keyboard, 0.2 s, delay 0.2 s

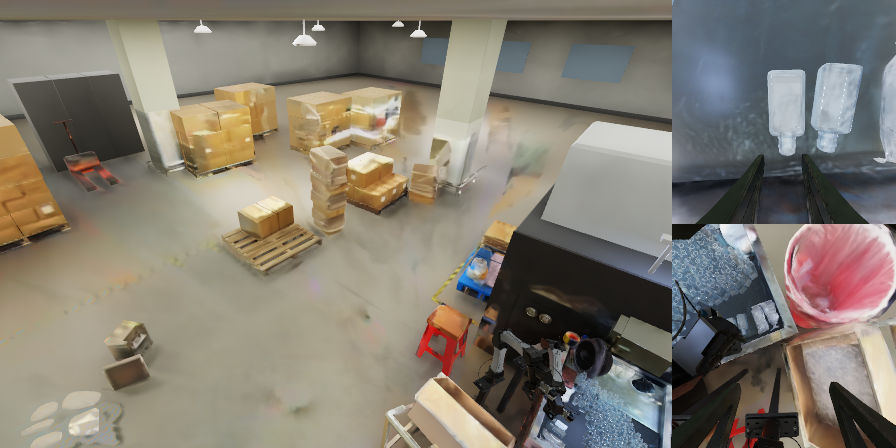R 1125 1768 973, 19 88 -43, -91 -1 -42, 92. L 1330 2046 1005, 23 95 -20, -76 5 -65, 40. Camera 2077, 0 54 84, 100 0 0

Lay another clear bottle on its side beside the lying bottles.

L> d14 r22 s4 i1 q6 j2
